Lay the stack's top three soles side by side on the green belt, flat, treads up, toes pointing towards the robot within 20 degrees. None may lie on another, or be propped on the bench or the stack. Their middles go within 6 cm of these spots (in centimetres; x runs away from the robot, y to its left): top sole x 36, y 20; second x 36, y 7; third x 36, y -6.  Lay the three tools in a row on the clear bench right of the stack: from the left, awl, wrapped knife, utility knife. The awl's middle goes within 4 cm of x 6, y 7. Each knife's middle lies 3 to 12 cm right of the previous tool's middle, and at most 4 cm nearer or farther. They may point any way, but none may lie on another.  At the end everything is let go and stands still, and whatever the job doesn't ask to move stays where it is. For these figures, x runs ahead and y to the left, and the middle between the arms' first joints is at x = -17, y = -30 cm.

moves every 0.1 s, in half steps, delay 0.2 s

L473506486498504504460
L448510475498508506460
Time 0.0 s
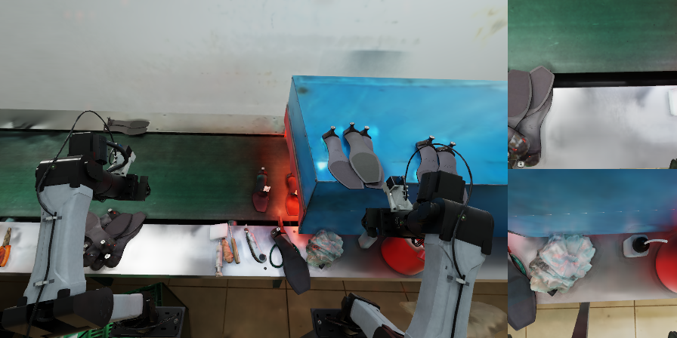C548 R591637325501588547600501496092 L414636350502589546600499498092

L413518454495516510471
L399520443497526512489
L394518439499534514494
L398516441499540516500
L409516452499542516500
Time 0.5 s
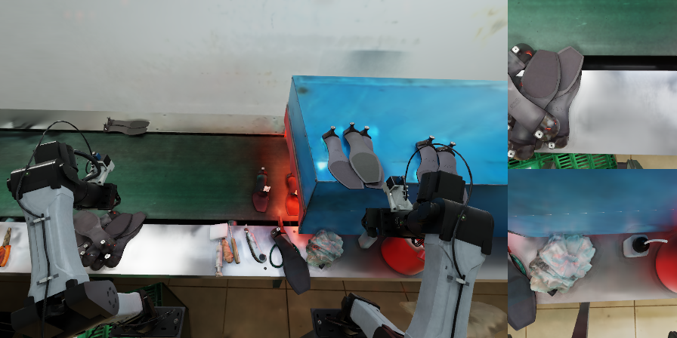C548 R591637325501588547600501496092 L396640342498591542600502500042

L416518463499542514500
L430512469501538512500
L439504476503532510500
L455494485505528510500
L466490492507522510500
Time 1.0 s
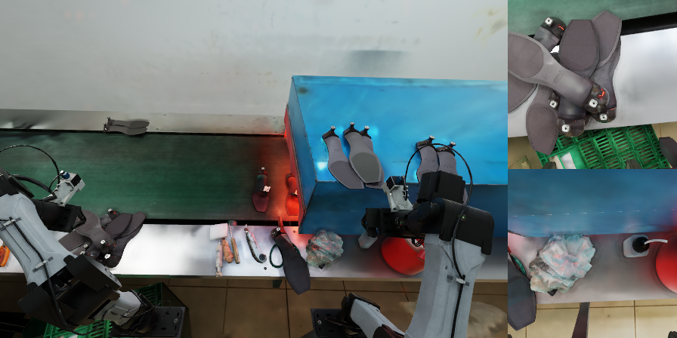C548 R591637325501588547600501496092 L375646330498593537598508485042

L482488501507516508500
L492484505508512505500
L495484510508508503500
L497484508508506503500
L499486508508504503500
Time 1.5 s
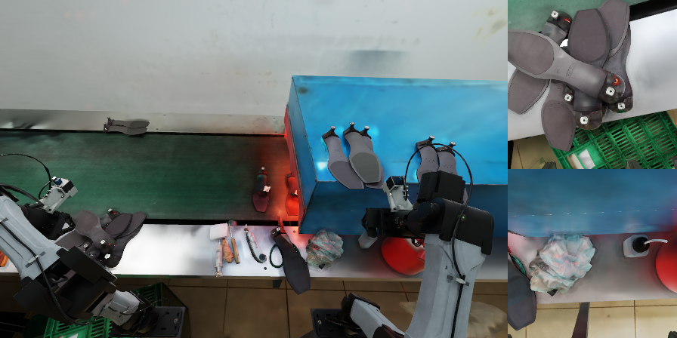C548 R591637325501588547600501496092 L370647328498593537597511477042

L499486508508504503500
L500488506506502500500
L500490504
L500496502
hold
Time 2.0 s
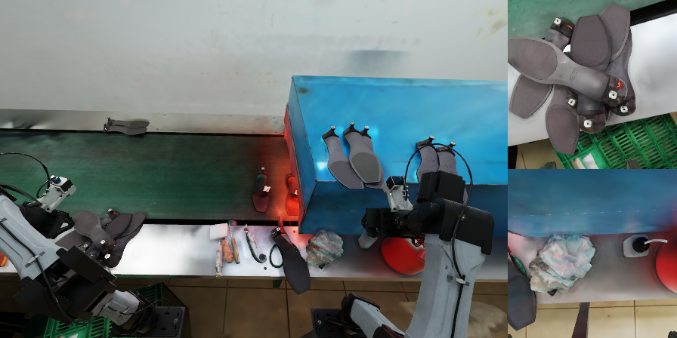C548 R591637325501588547600501496092 L370645329498592540596513476042

hold
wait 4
L494526498496514496500
L490554497493530492500
L486588497491548483500
L490612495491562477500
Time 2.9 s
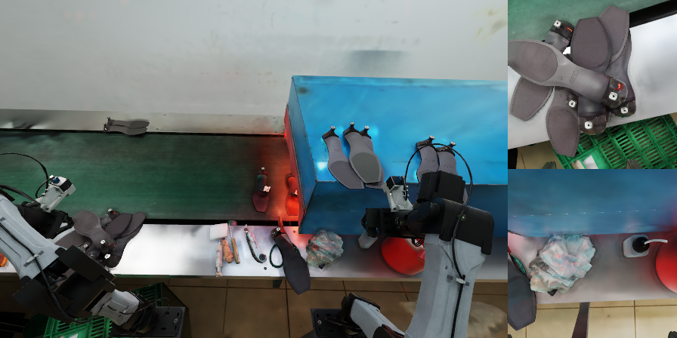C548 R591637325501588547600501496092 L369647329501592540595511471042

L492614495495568478500
L496606496501568480500
L500586498507560482500
L502574496507552484500
L504556496507542486500
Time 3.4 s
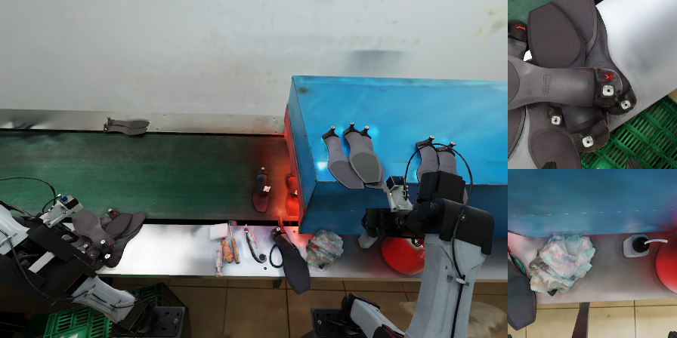C548 R591637325501588547600501496092 L365667328526592531581497442042

L506546496507534488500
L506528498506522492500
L508516499504512496500
L508508499502506498500
L510506499
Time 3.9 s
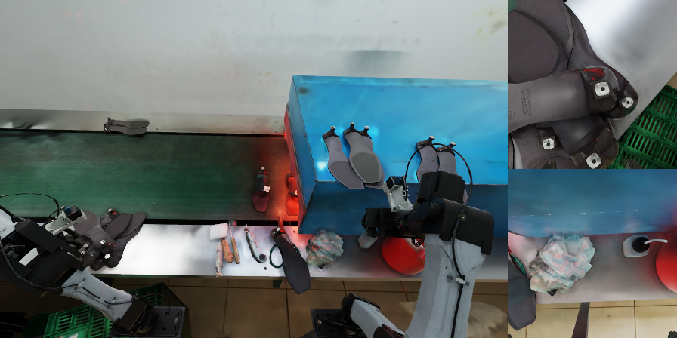C548 R591637325501588547600501496092 L364676328538588527566494425042

L508506499
L510506499
L508506499
L506504498
hold
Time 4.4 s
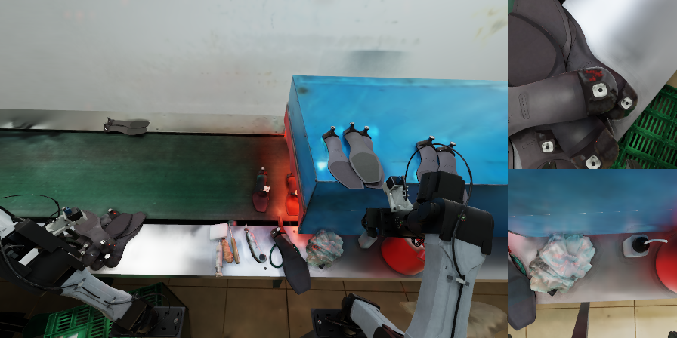C548 R591637325501588547600501496092 L365677327540588527565493424042

hold
hold
hold
L513514511502504500500
L527530520504508502500
L541540525504512502500
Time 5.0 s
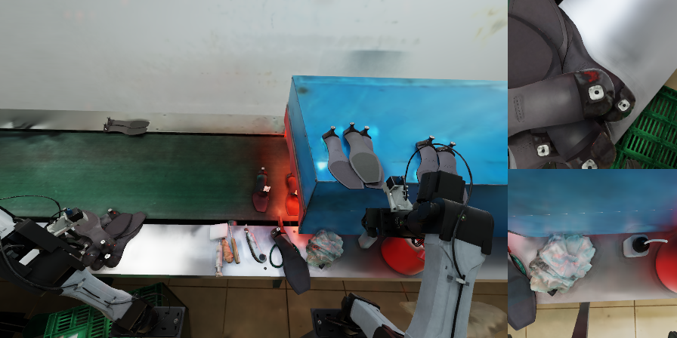C548 R591637325501588547600501496092 L365678327540588527565493424042

L548536529504514502500
L541530525504510502500
L533528520
L525522516
L521514513
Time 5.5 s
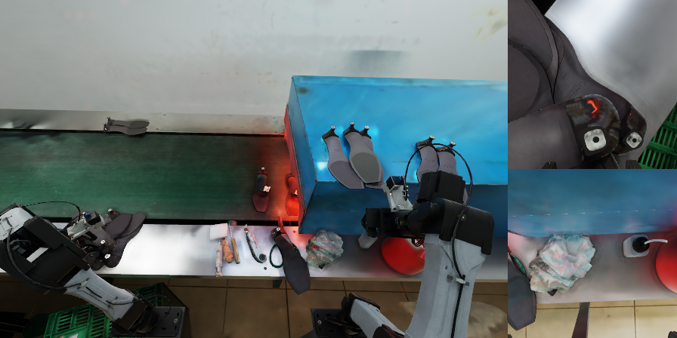C548 R591637325501588547600501496092 L372688331541587526559496419042

L513502509
L508494506
L504490504
L504490506
L504490506
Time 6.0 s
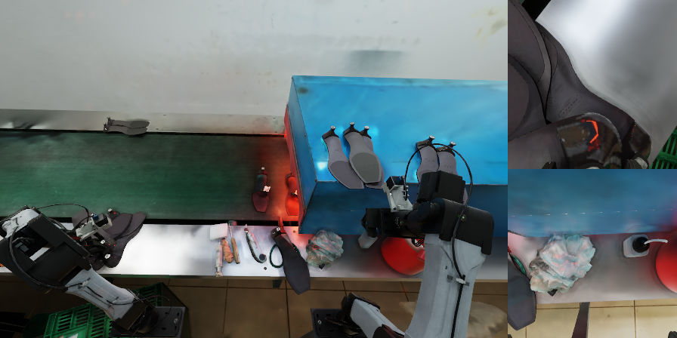C548 R591637325501588547600501496092 L375692333542587525558495419042

L502492504
L500496502
hold
hold
L500500500500500500465
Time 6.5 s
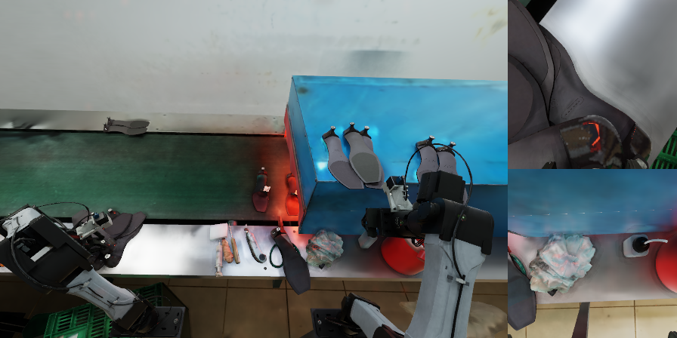C548 R591637325501588547600501496092 L375691333541587526559496420042

L500500500500502500465
L500500500500502500485
L500500500500502500493
L500500500500502500493
L500500500500502500493
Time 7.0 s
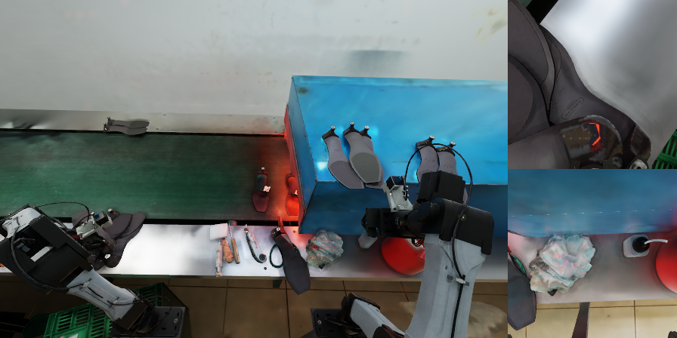C548 R591637325501588547600501496092 L375691333541587526559496420014

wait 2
L492490505502500504490
L483478511503500508490
L485456517503496508490
L489440521503492508490
L501434518500488502490
L511432515498484498490
L507454512498486498490
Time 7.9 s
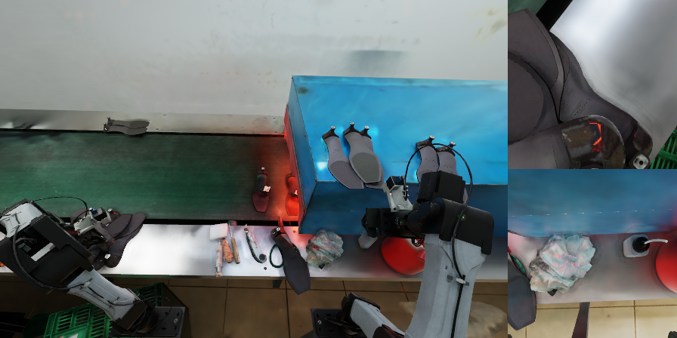C548 R591637325501588547600501496092 L375684335540588526560497420014

L499472510502490502490
L495484508504492502490
L496486506504496502490
L496486506
L496486506
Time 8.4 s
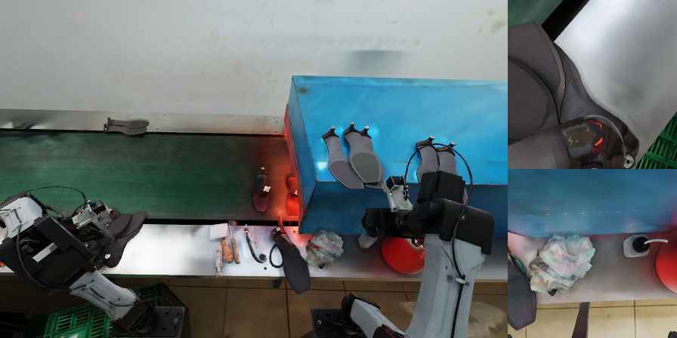C548 R591637325501588547600501496092 L376680336540588526563494423014

L496486506
L496490506
L498494502
hold
hold
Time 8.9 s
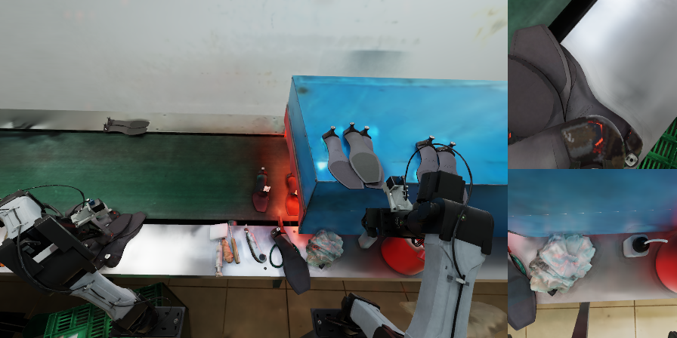C548 R591637325501588547600501496092 L376678337539588528564496423014

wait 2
L500494526498486498490
L503488550496472494490
L506480591497452490490
L509478613495436486490
L512478631491420477490
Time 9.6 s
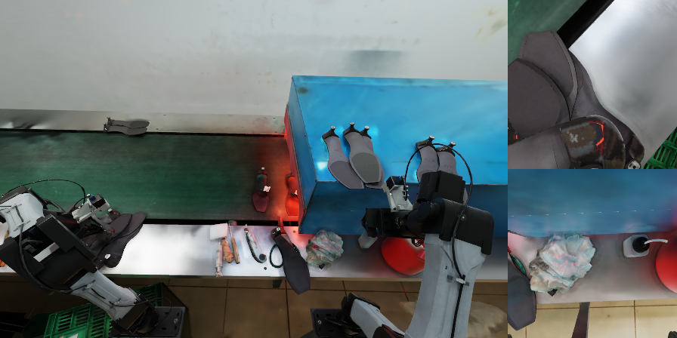C548 R591637325501588547600501496092 L376675343536588531571496430014

L515478639490410469490
L513484643490404465490
L513492643488400461490
L509496641488398461490
L503498640488398463490
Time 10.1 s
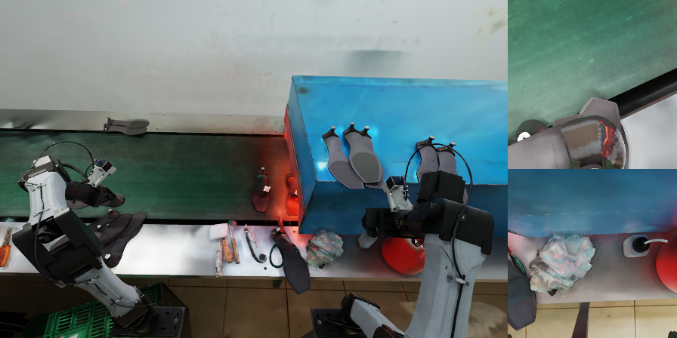C548 R591637325501588547600501496092 L378667370525584548593493464014

L497500640490396467490
L491504642492396469490
L485508639496394474490
L481512637497394478490
L474522623501394480490
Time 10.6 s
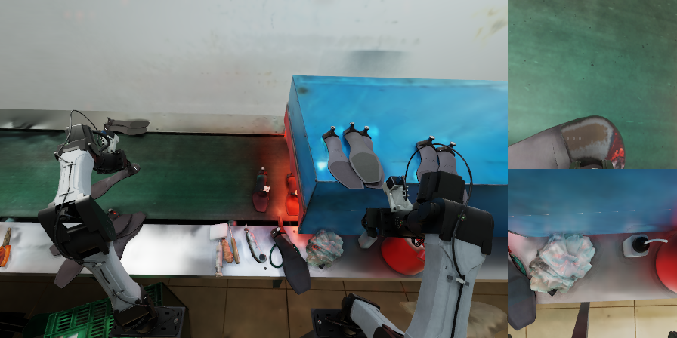C548 R591637325501588547600501496092 L383658404509579561593472522014

L469532610505394484490
L462564586507394486490
L457588569507394490490
L457634547496412498490
L458666535486432505490
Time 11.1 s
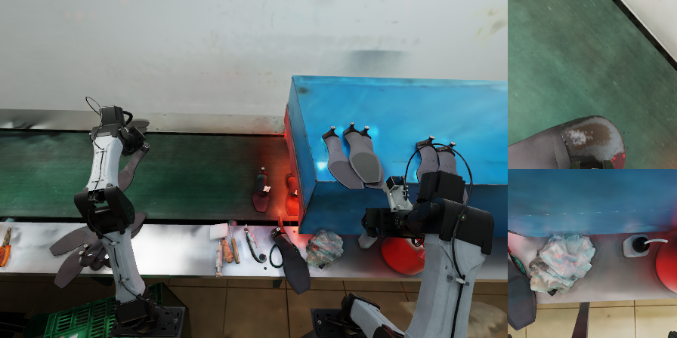C548 R591637325501588547600501496092 L384660427483575565563458565014

L461680520477454511490
L465682514473470512490
L471658512479480513490
L477636515483486513490
L483612515489490513490
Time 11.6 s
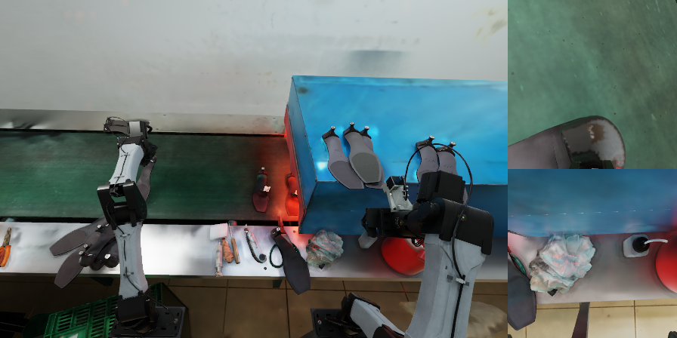C548 R591637325501588547600501496092 L381689433469581550544465583014

L487602515491492513490
L487590509491494511490
L490582505491494511490
L488568501491494509490
L486562499491494509490
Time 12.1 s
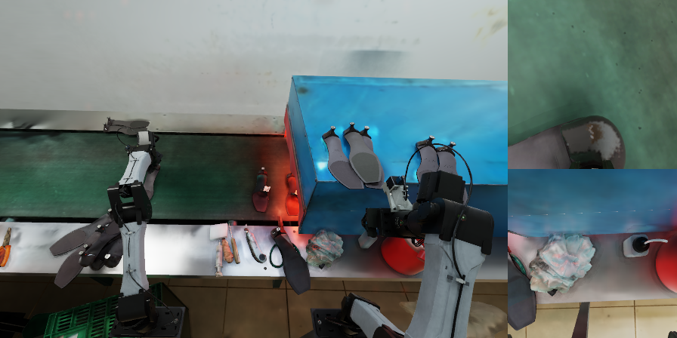C548 R591637325501588547600501496092 L381700436467581549544467584014

L488562497492494507490
L490562495490496505490
L492562495490496505490
L492562494490496505490
L493558492490496505490
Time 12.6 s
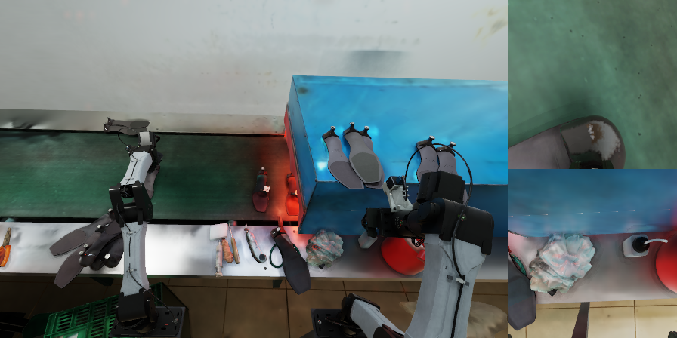C548 R591637325501588547600501496092 L380701437465580549544468584014

L493548488490496503490
L495542488492498501490
L497536488492498497490
L497534486492498497490
L497528486492498495490
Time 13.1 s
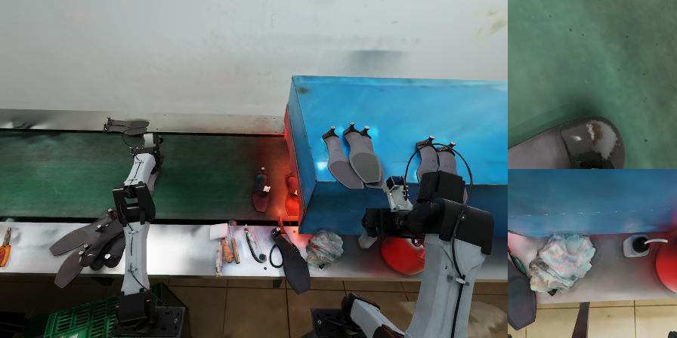C548 R591637325501588547600501496092 L381704438462579548544470584014

L497528486492498495490
L497528488492498495490
L497526490494498498490
L497524490494498498490
L497524488494498496490
L497524486492498495490
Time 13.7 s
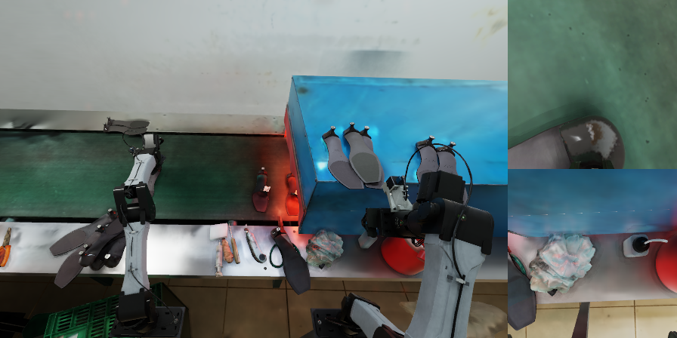C548 R591637325501588547600501496092 L381705438462579548544470584014

L497524486492498495490
L497522490494498498490
L497522490494498496490
L497522488494498496490
L497522488494498496490
L497522488494498496490
L497522488494498496490
L497522488494498496540
L497524488494498496540
L497516488496498498540
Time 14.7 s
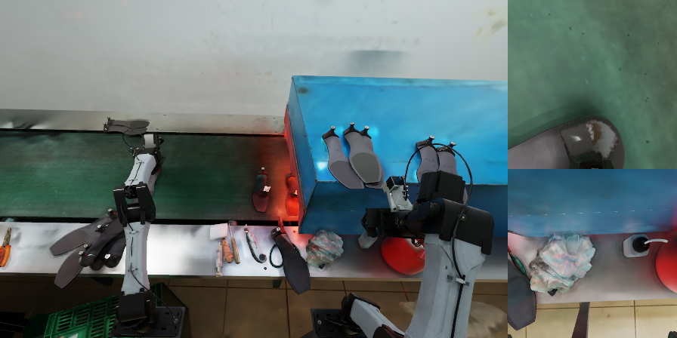C548 R591637325501588547600501496092 L381706438462579548544470585021

L496480500504500500517
L494482496500500500509
L494484496
L494482500
L496480504
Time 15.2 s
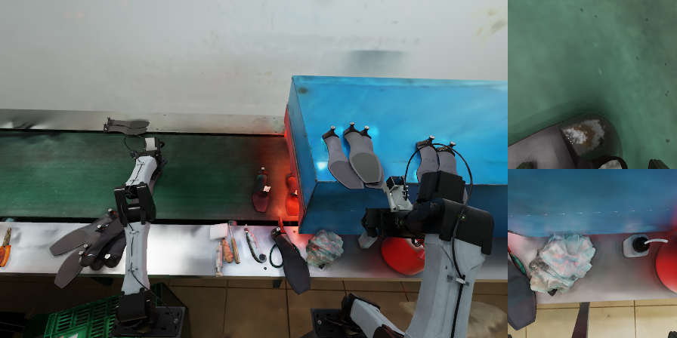C548 R591637325501588547600501496092 L381710436463582544543473586068

L495456518514500503500
L494432530522500505500
L493400518522498505500
L493370510524496504500
L492344465514484497500
L493326427505474490500
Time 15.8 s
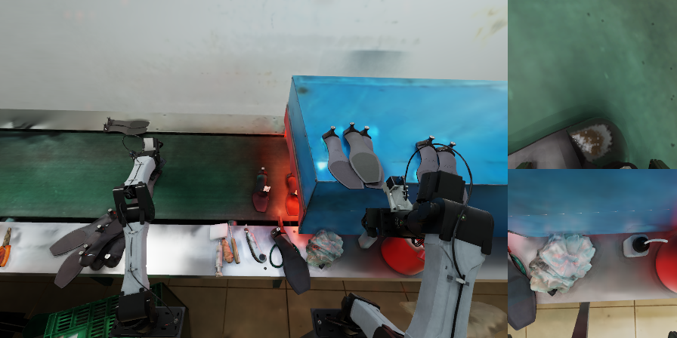C548 R591637325501588547600501496092 L379710435463581545542472586069

L487336395499460488500
L479356382497452488500
L476384374493446490500
L472400372490442493500
L472412370492438499500
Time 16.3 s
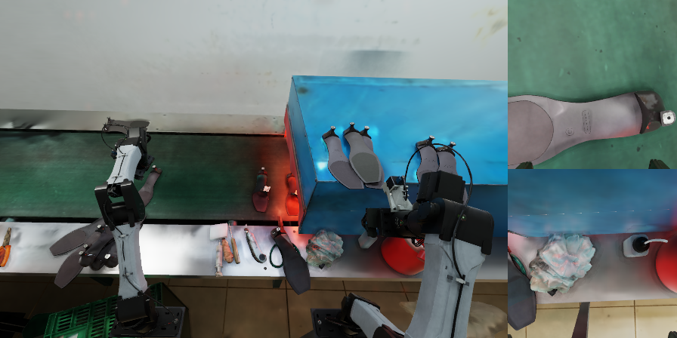C548 R591637325501588547600501496092 L377690412465591524521483596069

L472418370492438505500
L472426366491436511500
L473436364491436515500
L473450360489436521500
L473460360486438525500
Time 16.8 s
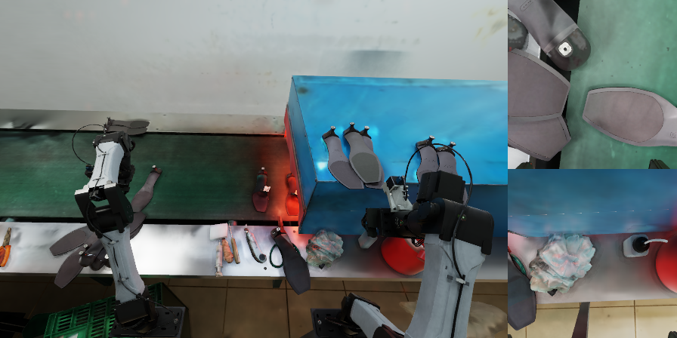C548 R591637325501588547600501496092 L373681377468594486478506597069

L474468368488442529500
L476476378490448531500
L479478394492456534500
L480480407492462534500
L481480425494470532500
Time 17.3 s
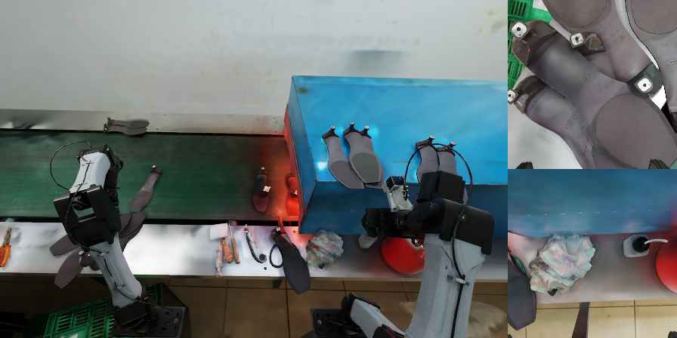C548 R591637325501588547600501496092 L370680349471587460445519581069

L480480435496474530500
L483478453498482528500
L484476467500488524500
L487476485505494520500
L488474497507498516500
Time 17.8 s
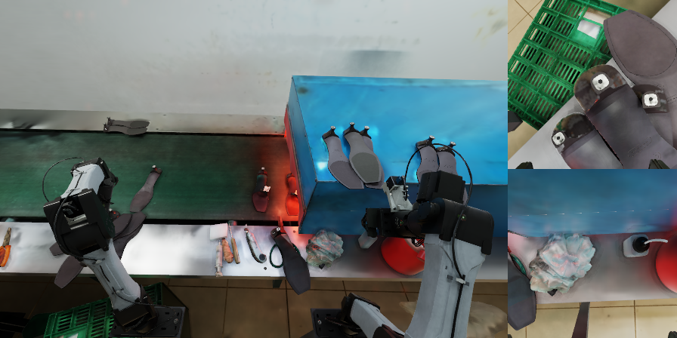C548 R591637325501588547600501496092 L369682332472579445428521566069

L488474503507502514500
L490474507507504514500
L490476507507504512500
L490476507507504512500
L492480507505504510500
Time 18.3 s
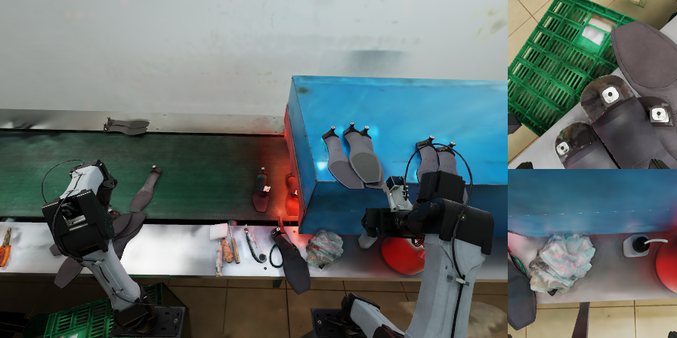C548 R591637325501588547600501496092 L368681330471577444425518564069

L494488508503504508500
L495494508
L498498506
L500498506
L502498504
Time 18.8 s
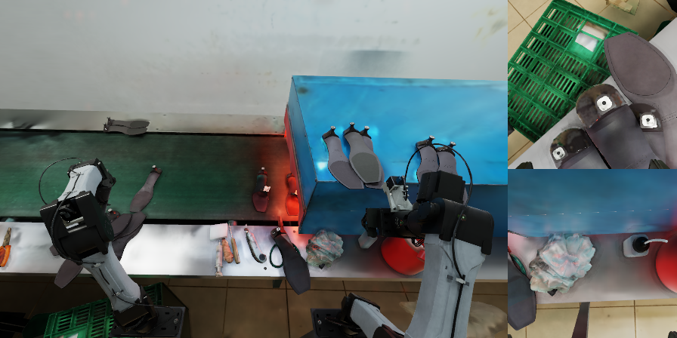C548 R591637325501588547600501496092 L367679330467577445425514565069

L502498504
L502500504
L502500504
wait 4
L489516491504488494473
L477532481507478490473
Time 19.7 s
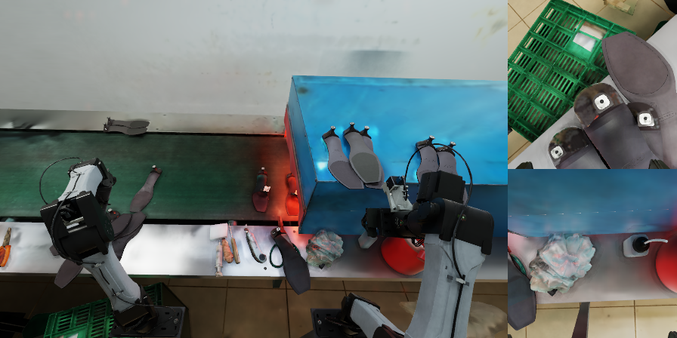C548 R591637325501588547600501496092 L367679331466577446425513565069

L468548470507470486487
L464562460505468482500
L476568460499474482500
L491574459493482480500
L502568464491490481500
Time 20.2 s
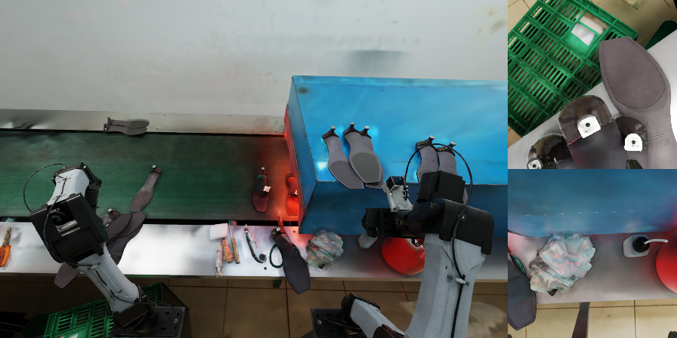C548 R591637325501588547600501496092 L360682328474582449417508555042

L506560468491496483500
L508546474491498483500
L509536479491500485500
L507530480491500485500
L509530483491500485500
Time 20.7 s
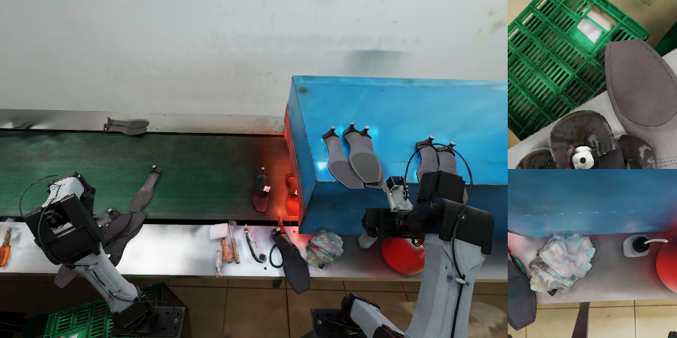C548 R591637325501588547600501496092 L359689324478583448414510551042

L507528482491498485500
L507528482491498487500
L509526485493498488500
L509516491495500492500
L504508496
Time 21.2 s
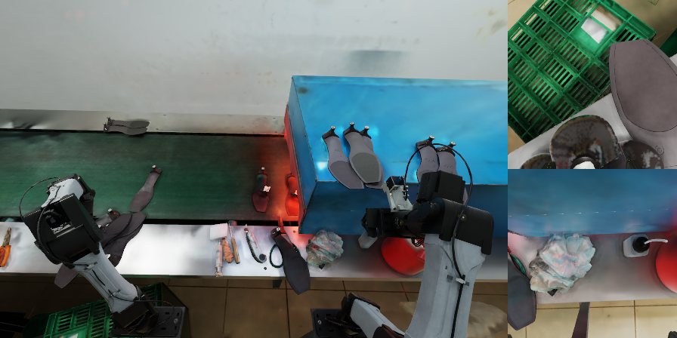C548 R591637325501588547600501496092 L359691323482582445414514550042

hold
hold
hold
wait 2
L500500498500500500464
L500500498500500500464
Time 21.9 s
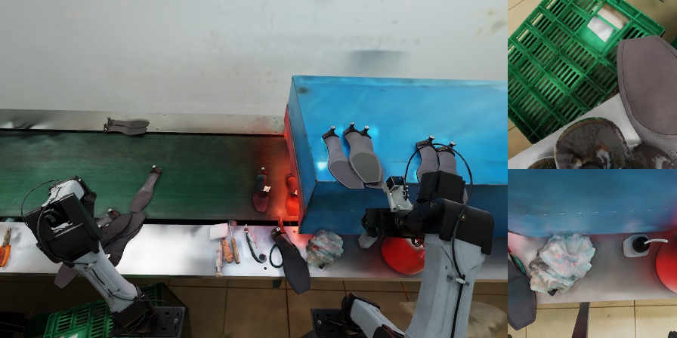C548 R591637325501588547600501496092 L360692322484582445415517550042

L500498500500500500485
L498498502502500502494
L498498502502500502494
L498498502500500500494
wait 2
L493486510504500504490
L487474515507500508490
L491448521509504511490
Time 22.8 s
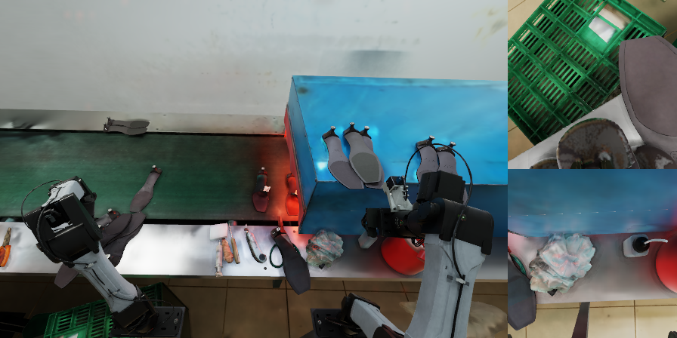C548 R591637325501588547600501496092 L360693322484582444415517550013

L494424528509508515490
L502412524507510514490
L509406519505512516490
L505426516505510516490
L497448514507506516490
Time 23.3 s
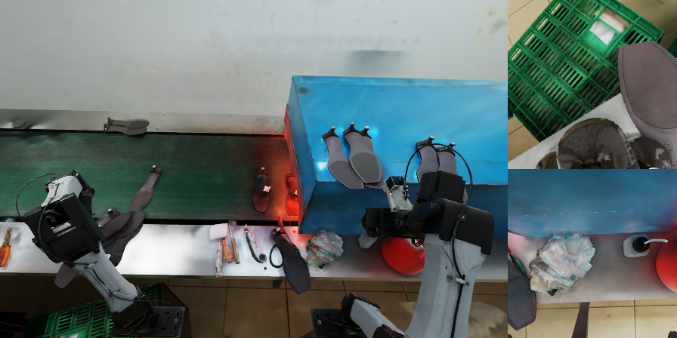C548 R591637325501588547600501496092 L361684323483581444417519552013

L493464512507504514490
L495468510507502512490
L495468510507502512490
L495468510507502512490
L495472508507502512490
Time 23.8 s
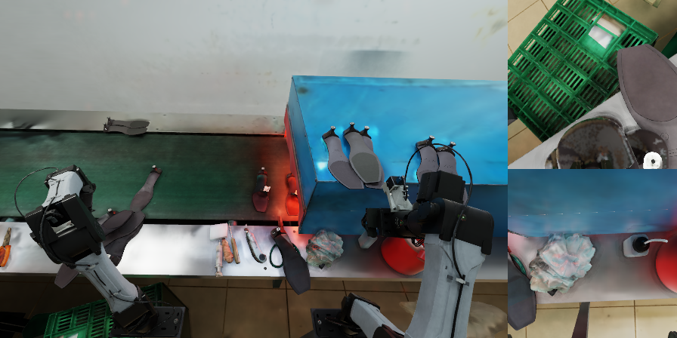C548 R591637325501588547600501496092 L361681324480581444417517554013

L498480506505502508490
L498492502
hold
hold
hold
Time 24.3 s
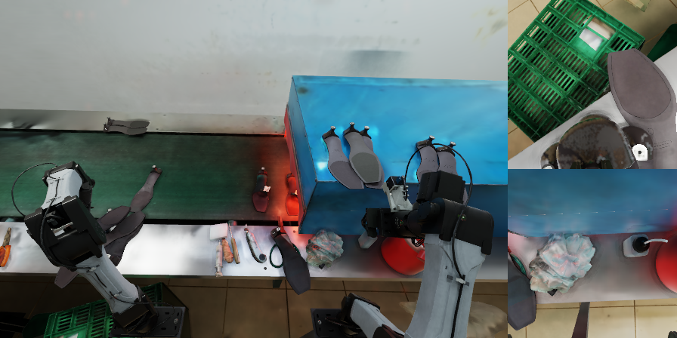C548 R591637325501588547600501496092 L361677325475581447417511555013

L507504518500514500490
L514506535502526500490
L524510560502546498490
L534512566500560496490
L539518575496574494490
L541520577493580492490
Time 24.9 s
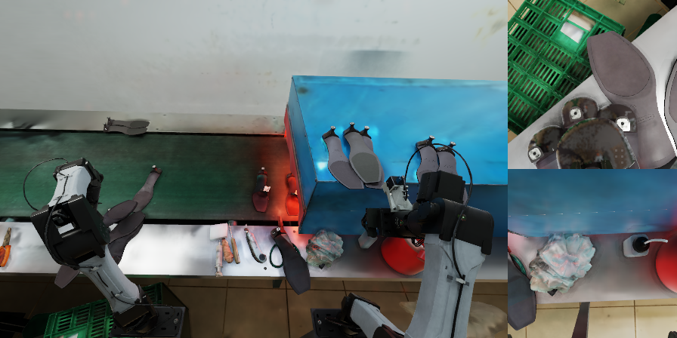C548 R591637325501588547600501496092 L363678335464583458428504570013

L543520579491586491490
L543520579488588493490
L543520579486588493490
L543520577486590493490
L543522577484590493490
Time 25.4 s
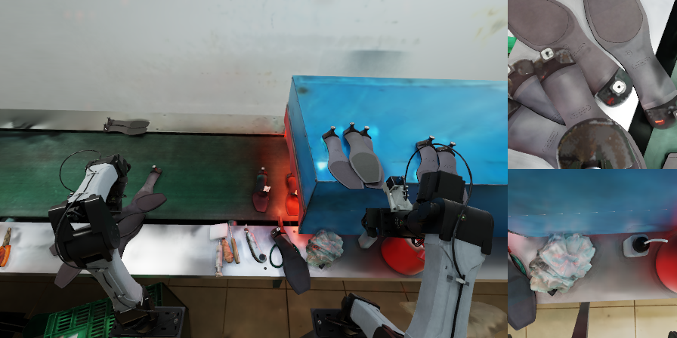C548 R591637325501588547600501496092 L371680354449584483468500595013

L547526579484592493490
L551528583485594491490
L553532582483594491490
L555536584483596491490
L559542588483596491490
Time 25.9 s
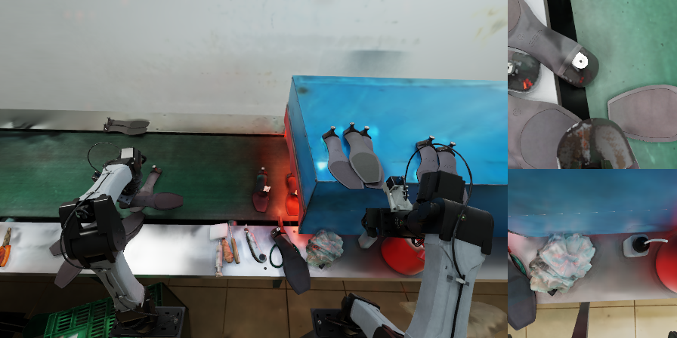C548 R591637325501588547600501496092 L378682375447584513522499598013

L560550592480598493490
L562554600480600493490
L563550608484600495490
L565544612490600495490
L569544613492600495490
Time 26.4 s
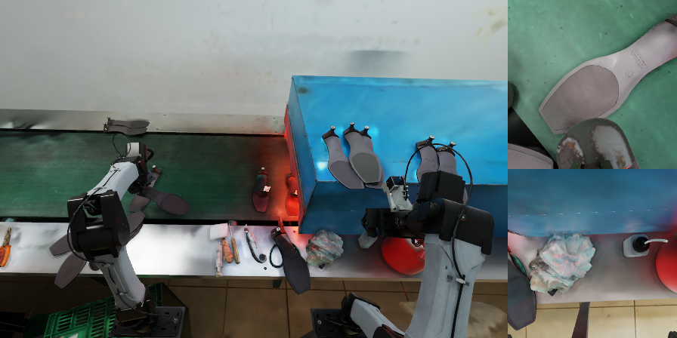C548 R591637325501588547600501496092 L388685395464586536574502568013

L573544613494602496490
L575546613496602498490
L579546611498600498490
L579556605500596498490
L578562599502592498490
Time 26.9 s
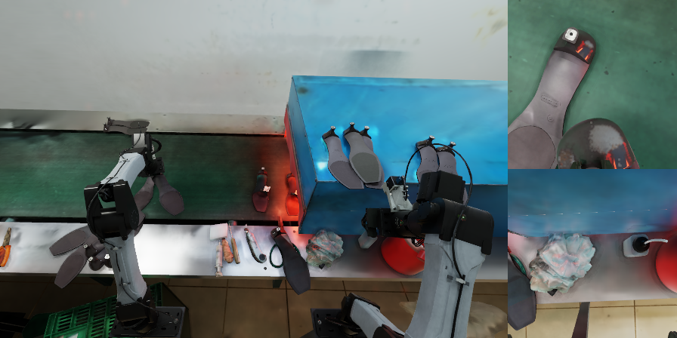C548 R591637325501588547600501496092 L398688419487586549598504518013

L569580583500578496490
L560592568500566494490
L545596545496548494490
L534594526494534494490
L525580514496524494490
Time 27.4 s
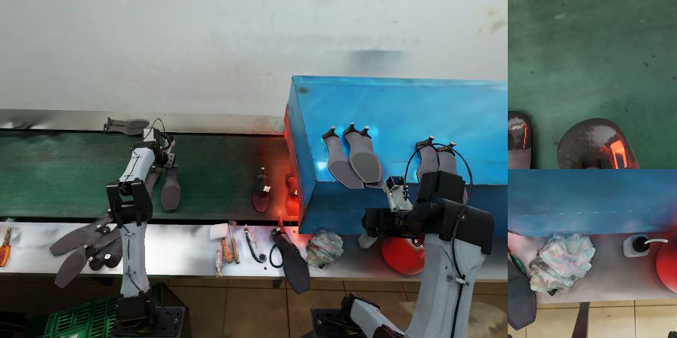C548 R591637325501588547600501496092 L407699435507586551597505478013

L521566509497516492490
L520550505499514492490
L520542503499512492490
L518538501497512492490
L518542497495510492490
